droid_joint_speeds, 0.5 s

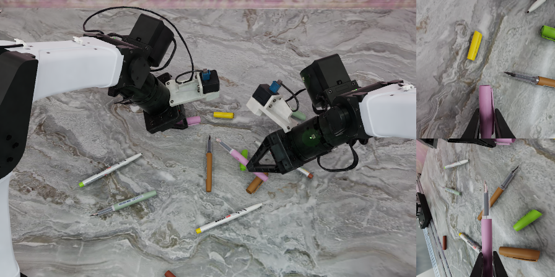R joints 23 97 50 -23 -44 -4, 259 -70 69, -4 73 -68, 56 -55 -62, 10. L joints -26 115 77 -32 18 49, 373 66 39, 15 -41 -90, -97 -23 -6, 16. Camera -111 0 724, 54 2 -84, 2 -100 -1

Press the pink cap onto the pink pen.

[0.00, 0.00, 0.00, 0.00, 0.00, 0.00, 1.00, 0.04, 0.07, 0.11, -0.16, 0.19, 0.77, 1.00]
